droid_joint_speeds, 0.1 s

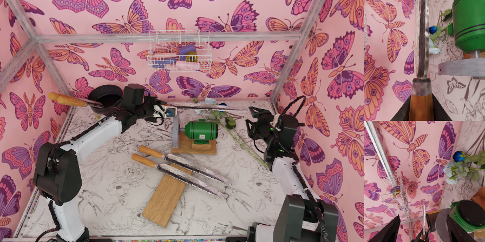R joints -14 75 45 15 -31 87, 415 -319 257, 93 29 -22, -24 1 -97, 62. L joints -26 109 91 -12 16 77, 486 17 240, 63 -61 -48, -59 4 -81, 25. Camera -119 -51 882, 63 0 -77, -1 -100 -1

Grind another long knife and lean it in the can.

[0.17, 0.35, 0.18, 0.22, 0.18, 0.05, 0.33, 0.00, 0.00, 0.00, 0.00, 0.00, 0.00, 1.00]
